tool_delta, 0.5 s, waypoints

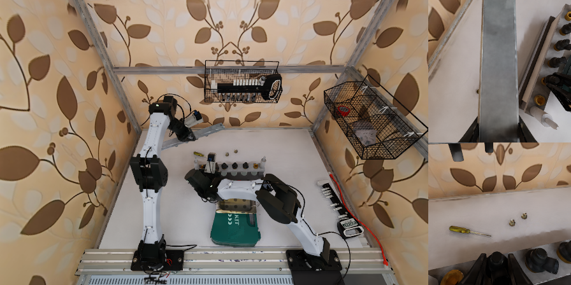R -13 755 530, 19 27 94, 98 0 -20, 26. L -115 657 626, 52 82 22, 42 -3 -91, 38. Camera 879, -1 75 67, 100 1 0

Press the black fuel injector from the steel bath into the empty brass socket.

R469504505499496494474 L500500500500500500462
